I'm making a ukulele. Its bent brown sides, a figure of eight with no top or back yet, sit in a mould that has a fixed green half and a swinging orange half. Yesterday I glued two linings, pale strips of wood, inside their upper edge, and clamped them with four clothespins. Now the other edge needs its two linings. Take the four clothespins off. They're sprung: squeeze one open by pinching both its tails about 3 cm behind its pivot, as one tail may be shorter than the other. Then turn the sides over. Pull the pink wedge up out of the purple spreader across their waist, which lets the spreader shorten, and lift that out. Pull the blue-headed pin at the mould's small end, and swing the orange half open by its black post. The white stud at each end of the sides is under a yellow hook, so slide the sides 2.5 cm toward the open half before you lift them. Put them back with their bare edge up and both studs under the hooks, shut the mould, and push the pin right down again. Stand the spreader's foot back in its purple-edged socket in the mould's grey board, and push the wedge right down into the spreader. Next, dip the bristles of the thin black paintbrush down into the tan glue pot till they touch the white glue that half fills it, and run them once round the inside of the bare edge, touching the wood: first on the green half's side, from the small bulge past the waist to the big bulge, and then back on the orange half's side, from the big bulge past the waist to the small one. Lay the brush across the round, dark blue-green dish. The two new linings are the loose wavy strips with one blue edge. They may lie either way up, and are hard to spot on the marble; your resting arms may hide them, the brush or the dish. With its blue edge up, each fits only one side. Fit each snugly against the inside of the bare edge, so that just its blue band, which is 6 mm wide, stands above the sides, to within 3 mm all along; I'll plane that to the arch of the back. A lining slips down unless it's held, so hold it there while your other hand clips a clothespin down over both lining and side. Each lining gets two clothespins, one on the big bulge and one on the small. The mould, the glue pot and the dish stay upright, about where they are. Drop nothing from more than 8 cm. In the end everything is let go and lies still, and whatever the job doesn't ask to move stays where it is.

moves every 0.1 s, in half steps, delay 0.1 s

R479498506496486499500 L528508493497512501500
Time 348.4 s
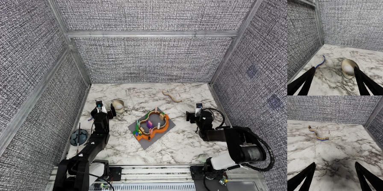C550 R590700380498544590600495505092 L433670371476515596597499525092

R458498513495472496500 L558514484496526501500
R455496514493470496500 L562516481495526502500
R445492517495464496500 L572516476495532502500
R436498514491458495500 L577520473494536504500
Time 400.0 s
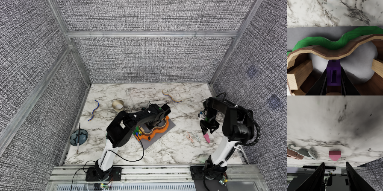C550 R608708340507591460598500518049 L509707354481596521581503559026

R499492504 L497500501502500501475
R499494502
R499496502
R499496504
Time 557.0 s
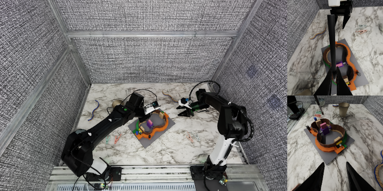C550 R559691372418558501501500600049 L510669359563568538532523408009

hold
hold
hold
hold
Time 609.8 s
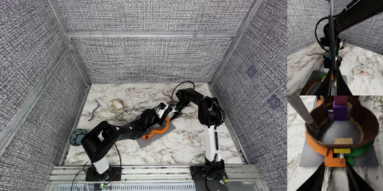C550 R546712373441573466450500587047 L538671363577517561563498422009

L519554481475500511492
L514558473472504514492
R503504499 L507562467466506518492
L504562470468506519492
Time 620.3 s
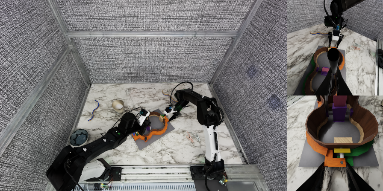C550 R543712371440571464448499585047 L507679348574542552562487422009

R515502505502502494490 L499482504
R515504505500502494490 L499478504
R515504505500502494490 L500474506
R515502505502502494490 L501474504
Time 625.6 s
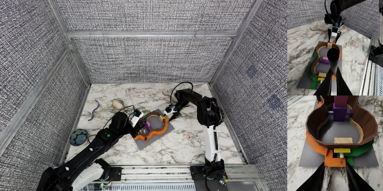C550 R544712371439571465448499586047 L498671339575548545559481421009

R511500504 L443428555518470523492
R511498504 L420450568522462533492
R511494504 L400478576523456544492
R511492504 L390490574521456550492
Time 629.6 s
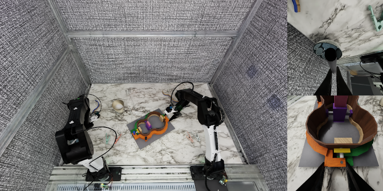C550 R544712372439571465449499586047 L402686333469592477580512441008

R510498501 L433498511490512530492
R510498501 L439500513493510527492
R510498501 L440504515495510528492
R510498501 L440508513495508528492
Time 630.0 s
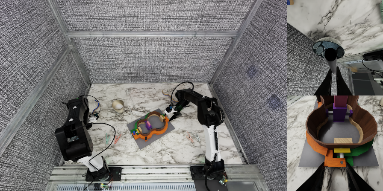C550 R544712372439571465449499586047 L401688333468591474579510439008

R510498501 L440510513493508527492
R510498501 L440510513495508528492
R510498501 L442504516495508526492
R510498501 L444500515497508527492
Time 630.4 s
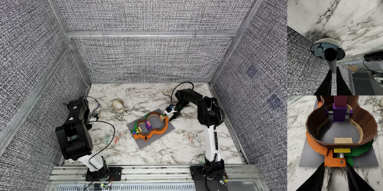C550 R544712372439571465449499586047 L400690332468591472579509439008

R510498501 L444494517497508527492
R510498501 L445492517497508527492
R510496501 L446492515497508527492
R510498501 L446492515497508527492
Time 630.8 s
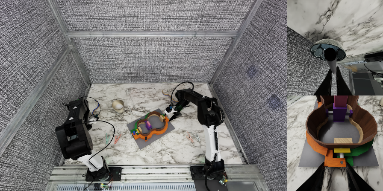C550 R544712372439571465449499586047 L399691332467590472578510439008

R510498501 L451490513498508525492
R510498501 L458488511499506523492
R510498501 L468486506498504518492
R510498501 L478488503497502514492
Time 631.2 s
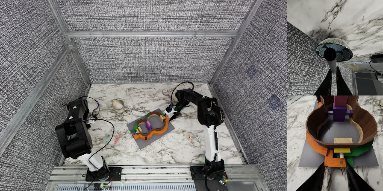C550 R544712372439571465449499586047 L395691334460588473576515437008

R510498501 L485490499497502509492
R510498501 L491492501
R510498501 L497494501
R510496501
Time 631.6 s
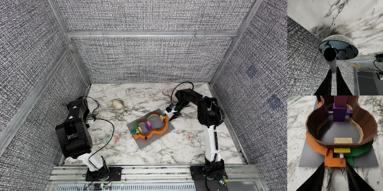C550 R544712372439571465449499586047 L393690334456586473574518436008

R510498501
R510498501
R510498501 L504502499
R510498501 L504502499
R510498501
R510498501
R510498501
R512496502 L503520499
R514496503 L503538499501498496492
R516496503 L503550499
R517496506 L505556498
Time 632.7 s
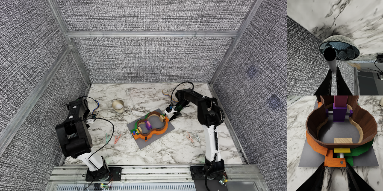C550 R544712372439571465449499586047 L393693334457586472574517435008

R519494506 L502548501
R520494505 L501538503
R516494503500498494490 L501532504
R512494502500496494490 L501532503
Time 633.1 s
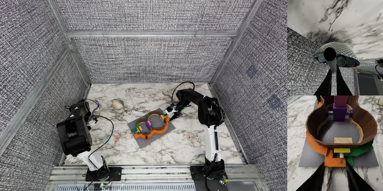C550 R546712373439571466450499587047 L393698334457586472575516435008

R508494501500496494490 L502526501
R508494501500496494490 L503520499
R505496498500496494490 L503514497
R501498496500496494490 L503512497
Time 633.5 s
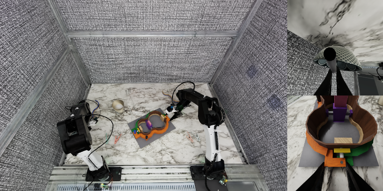C550 R546712373439571466450499587047 L393700335457586473575517436008

R501498496500496494520 L504512495
R501498496500496494520 L503508497
R501498496500496494518 L501504498
R489490464484498497500
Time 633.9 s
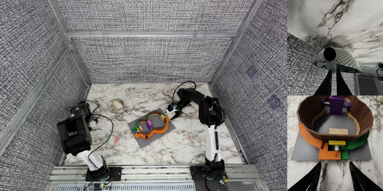C550 R550713381440576476451488586065 L393701334457586473575517436008

R476488441473496497500
R475486438471496498500
R482486441471498498500 L499500497500500500520
R494486449473500499500 L501500498500500500520
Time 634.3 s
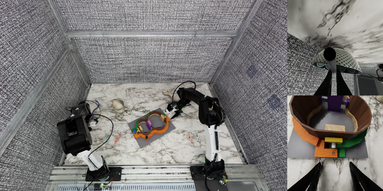C550 R546713379441577474448489585065 L393701334457586473575517436011

R504488459475504500500 L500498500500500500516
R503488465479504499500
R504490476485504501500
R503492484489502501500
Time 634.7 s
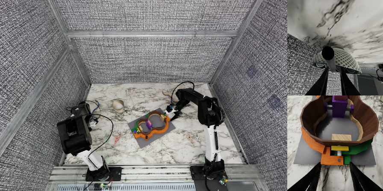C550 R546713374441574467448497586065 L393701334458586473575516436026

R506478496
R510466501
R514456509 L500476500
R514448515506500500500 L500452500
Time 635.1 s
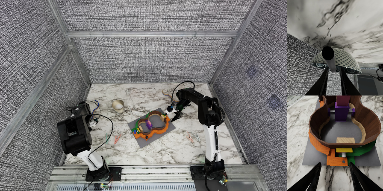C550 R547710372441573464449502586065 L393701334458586472575516436026

R512460515508498501500 L499444502
R508470513508498501500 L499446502
R504478512510496501500 L501458496
R504480514512496502500 L503468492
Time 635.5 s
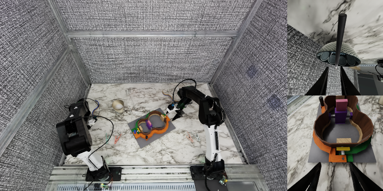C550 R548707372441572463450504587065 L393695335457586473575517436026

R503484516512496502500 L502470494
R503484516514496503500 L501468498
R503486516512498502500 L500466500
R503490510508498501500 L500472500
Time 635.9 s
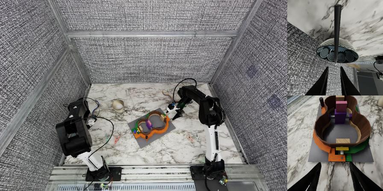C550 R548706373441572464450502586065 L393693334458586472575515436026

R501494509506498500500 L500478500
R500498506 L500484500
L499484502
L499486502
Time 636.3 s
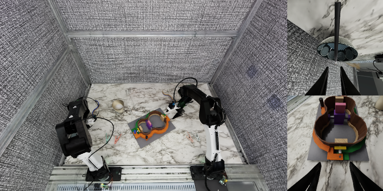C550 R548705374441573466449499586065 L393692334458586471575515436027

L499486504
L499488502
L499490502
L500496500
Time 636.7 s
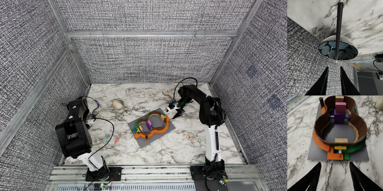C550 R549705374441573466449499586065 L393690334457586473575517436027

hold
hold
hold
R505492491493510489500 L502506520511488499500
R511486480484518478500 L503510539523476500500
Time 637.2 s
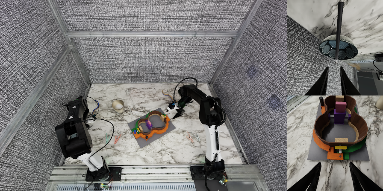C550 R549705374441573466449500586065 L393690334458587473575517437027

R516482472479528469500 L505516559532466498500
R521486465473532463500 L506526568535460495500
R523496459469536460500 L509534573534458493500
R523502457467538459500 L510534575537456491500
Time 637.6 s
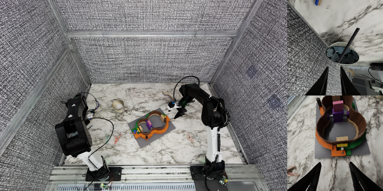C550 R552700372448579469462511592065 L394690342462591481585525454027

R523506453466540459500 L511530578537454491500
R523504457468540457500 L511530578537454490500
R525504458470542458500 L513530580536454489500
R525504458472542459500 L513532580536454487500
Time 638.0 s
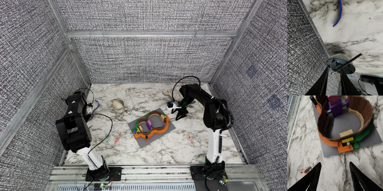C550 R555699367457584468483527595065 L394692351469595490594528479027

R526506456474542457500 L512532582535454485500
R525506458476544458500 L512532582535452485500
R525508458478544459500 L513530585533452484495
R526510460480544459500 L513530585534452482495
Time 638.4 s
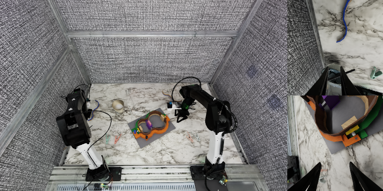C550 R559698361467589467507537593065 L395694361477597499597523505025

R528512463485546459500 L514530587532454479500
R529512465486546459500 L514530587532454479500
R528512467489546458500 L514530589531454477500
R527512471491546459500 L516530590531454477500
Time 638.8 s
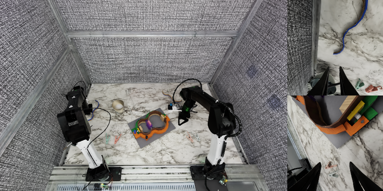C550 R563698356477592467533539586065 L397696370485598509595512529023

R527516471493546459500 L513526568523466482500
R527518471495548460500 L510522546515480488500
R529518472497548461500 L509518530506490494500
R528518474501548460500 L504518525505496498500
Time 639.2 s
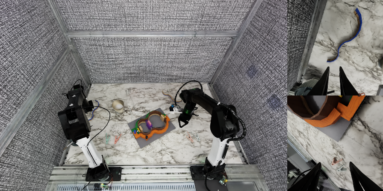C550 R567698351487594468557533575065 L398697376490598515590503543023

R527518476503548461484 L503520522
R527520476505548461484 L504522518
R528522480506548464491 L504520514
R527522482505544468500 L503514510
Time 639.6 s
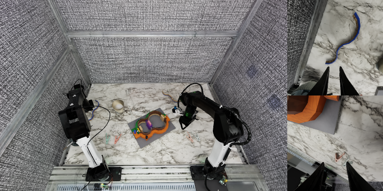C550 R570699346497596471577520561050 L398699378490598516590502544023

R522520486505538472500 L501506504
R518520489506530477500
R514520490505526479500
R514522490506524481500 L501502496
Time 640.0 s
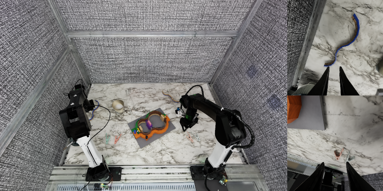C550 R573701344503596473587510548050 L398699379490598517590502544023

R514522490506524481500 L501502496
R513520492506520483500 L501502496
R510516497505514487500 L501502496
R506514500503508491500 L501502496
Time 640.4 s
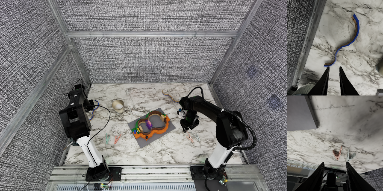C550 R574702343507596475592504540050 L398699379490598517590502544023

R504512499502506494500 L501502496
R503512499501504496500 L501502496
R503512497 L501502496
R503512497 L501502496
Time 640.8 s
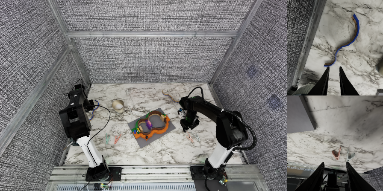C550 R574703343508597475592502538050 L398699379490598517590502544023

R503510497 L501502496
R500506500
hold
hold
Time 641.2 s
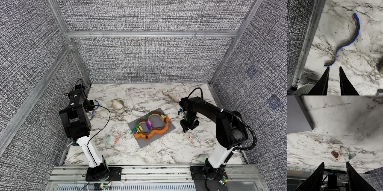C550 R574704343509597476593501538050 L398700379490598517590502544023

hold
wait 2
R506526489499486497500 L501528504
R511550480497472497500 L502558511
R510552482496470499500 L502562513
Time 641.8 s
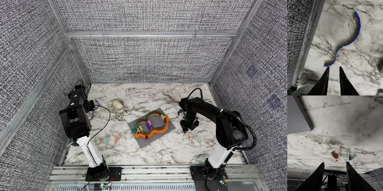C550 R575707340511596475591500540050 L399703378490598516590502544023

R509554492502474501500 L497560520
R506558500503480503500 L492546525
R504546499501486503500 L489524526508498503500
R501528504501490503500 L491514520506498502500
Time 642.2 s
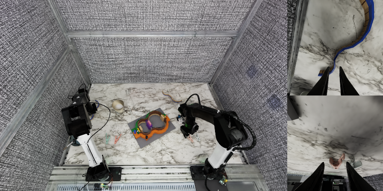C550 R577714337514596475587500548050 L399712379491599514590502543023

R498514512501492503500 L492504516506498502500
R498510506500494500500 L493500514506498502500
R500510500498494499500 L494498513
R501508498496494499500 L494498511
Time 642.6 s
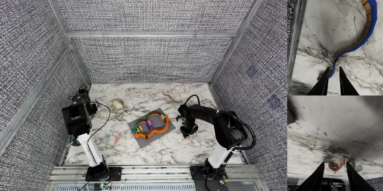C550 R577715339513597478587500550050 L399712380491598515590502543023

R501508498496496501460 L495500509504498501477
R501506498496496501460 L496500507502498501477
R500502500498498499468 L496500505502498501492
R500500500500500500486 L497500503
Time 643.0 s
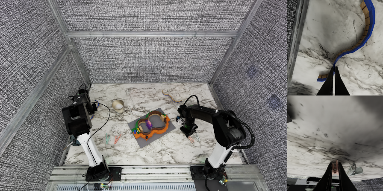C550 R577716338514596477586500552012 L399712380490598516590502544003

R500500500500500500488 L497500503
R500500500499500502488
R500500500500500500488
hold
hold
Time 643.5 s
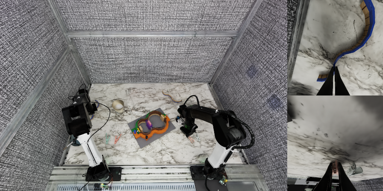C550 R577716338514596477585500552012 L399712381490598516590502544003

L506470502500502500498
L514442503500504500498
L520414498
L522422493
R500466500 L556408483498512499498
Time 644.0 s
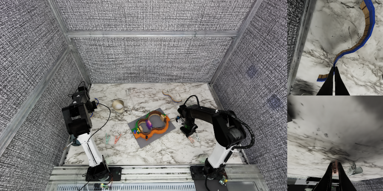C550 R577716338514596477585500552012 L399706383490598517590502543003

R500430500 L586390479498518499498
R499432502 L603386478502522501498
R499444502 L599392481504522501498
R502466494 L589412474502518501498
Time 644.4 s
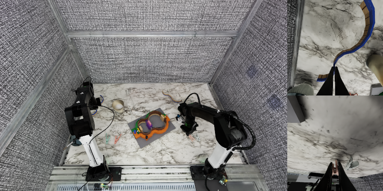C550 R577710339514596477585500552012 L413695384492598518594501533003

R503478491 L563438471500512500498
R501480496 L564448469500512500498
R500482500 L570446469502514501498
R499484502 L583442467502518501498
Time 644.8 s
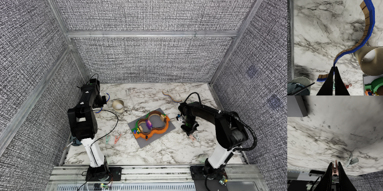C550 R577709338515596475585501552012 L423690383494598518597501525003

R499486504 L569452466500514500498
R499492504 L567460459498514499498
R499496502 L569466458498514499498
L579464453500516500498
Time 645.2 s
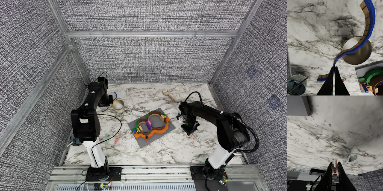C550 R577707338514596476585500552012 L435686382496598519599501516003

L567464458500514500498
L568468456500514500498
L566472455500514500498
L574476451500516500498
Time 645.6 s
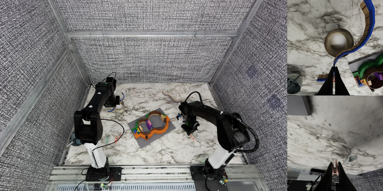C550 R577707338514596476585500552012 L448684379498598520600500507003

L560474455500514500498
L561476453502514501498
L561478451502514501498
L571480448502516501498
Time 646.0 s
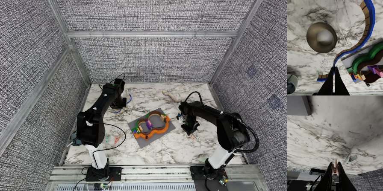C550 R577707338514596476585500552012 L460684375501598519600500498003

L557478456502514501498
L555480456504514501498
L554482453504514501498
L564484450504516501498
